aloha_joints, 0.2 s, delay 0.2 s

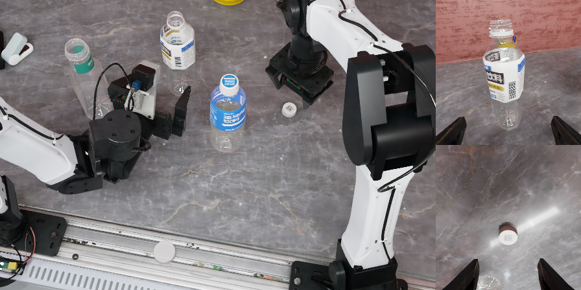R joints 21 114 88 -65 -1 55, 345 -166 66, -1 0 -100, -54 -84 0, 60. L joints -59 91 19 61 -49 -7, 280 76 127, 98 -17 -14, -18 -98 -5, 90. Camera -171 -105 847, 44 8 -90, 18 -98 1
[-1.027, 1.586, 0.331, 1.060, -0.861, -0.124, 0.99, 0.373, 1.982, 1.539, -1.134, -0.026, 0.955, 0.66]

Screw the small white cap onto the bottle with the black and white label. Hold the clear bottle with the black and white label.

[-0.987, 1.616, 0.343, 1.160, -0.830, -0.102, 1.00, 0.374, 1.984, 1.514, -1.109, -0.028, 0.961, 0.67]
